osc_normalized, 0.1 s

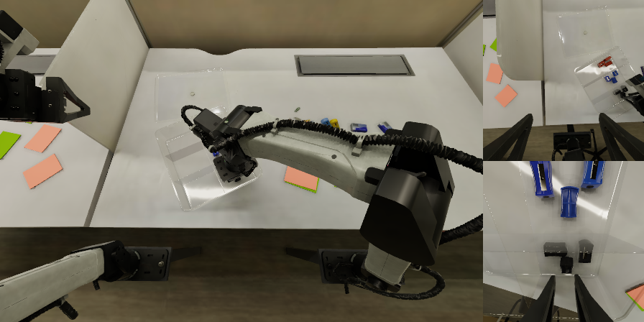R 245 29 47, 3 5 -100, 46 -89 -3, 27. L 275 348 296, 46 -2 -89, -3 -100 1, 94. Camera 57 5 554, 41 1 -91, 1 -100 -1

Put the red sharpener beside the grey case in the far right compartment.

[0.014, -0.021, 0.099, 0.044, -0.046, 0.033, 0.40, 0.000, 0.000, 0.000, 0.000, 0.000, 0.000, -1.00]
